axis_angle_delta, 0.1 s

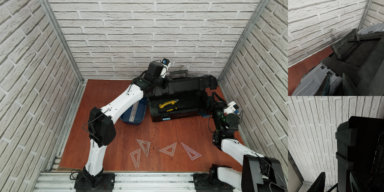R 365 -317 266, 98 6 16, 16 4 -99, 40. L 480 -67 294, 71 -51 -48, -58 -81 1, 23. Camera -118 53 878, 62 0 -78, 0 -100 0

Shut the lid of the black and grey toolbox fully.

right position: -2.2 -0.7 -2.3; rotation: 0.01 0.98 -0.22 14.5; gripper: 4.0
left position: -1.8 -0.7 -2.7; rotation: 0.56 0.68 -0.46 8.7; gripper: 2.2
